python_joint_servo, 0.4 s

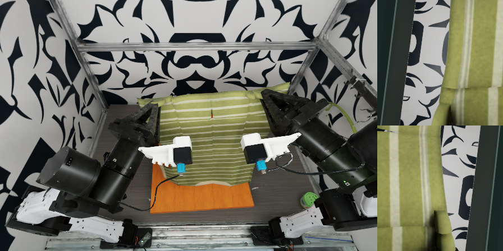R joints 89 79 137 -50 58 -110, 149 -94 641, 85 52 7, -17 15 97, 11. L joints -95 59 94 -1 -67 120, 148 131 612, 90 -39 21, 17 -13 -98, 11. Camera -125 68 897, 62 -2 -78, -2 -100 1
right.servo_j([1.562, 1.378, 2.393, -0.869, 1.019, -1.921])
right.gripper.move(0.011)
left.servo_j([-1.658, 1.024, 1.642, -0.015, -1.167, 2.091])
left.gripper.move(0.011)

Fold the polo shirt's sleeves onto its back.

right.gripper.move(0.000)
left.gripper.move(0.000)
